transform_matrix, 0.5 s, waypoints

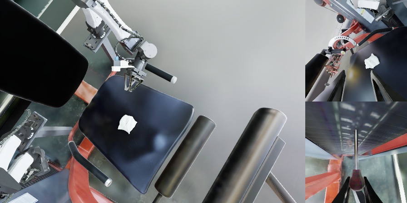R 87 -500 -43, -19 -63 -75, -97 -2 26, 28. L 359 134 265, 16 -98 -10, -53 0 -85, 55. Camera 540 49 1072, -7 11 -99, 84 54 0
right matrix: 0.181 -0.965 -0.188 0.087 -0.772 -0.020 -0.635 -0.500 0.609 0.260 -0.749 -0.043; gripper: 0.028
left matrix: -0.833 -0.531 0.156 0.359 -0.187 0.004 -0.982 0.134 0.521 -0.847 -0.103 0.265; gripper: 0.055

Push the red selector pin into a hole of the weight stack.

right matrix: 0.180 -0.967 -0.182 0.087 -0.772 -0.024 -0.635 -0.508 0.609 0.255 -0.751 -0.043; gripper: 0.000
left matrix: -0.833 -0.532 0.154 0.359 -0.185 0.005 -0.983 0.134 0.522 -0.847 -0.103 0.265
